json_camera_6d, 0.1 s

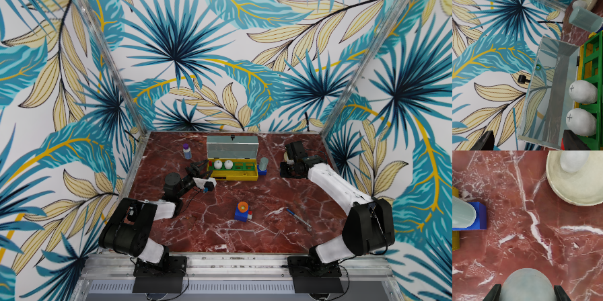R 288 99 885, 5 19 98, 100 4 -6, 44. L -79 73 839, 70 -54 47, 24 79 56, 58. Camera 889, 1 -62 -78
{"right": {"position": [0.288, 0.099, 0.885], "rotation": [0.050, -0.981, 0.189, 0.997, 0.039, -0.063], "gripper": 0.044}, "left": {"position": [-0.079, 0.073, 0.839], "rotation": [0.673, 0.282, -0.683, 0.239, 0.792, 0.562], "gripper": 0.058}}

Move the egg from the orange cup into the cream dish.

{"right": {"position": [0.290, 0.074, 0.904], "rotation": [-0.089, -0.985, 0.149, 0.993, -0.077, 0.086], "gripper": 0.040}, "left": {"position": [-0.082, 0.064, 0.839], "rotation": [0.703, 0.163, -0.692, 0.318, 0.799, 0.511], "gripper": 0.059}}
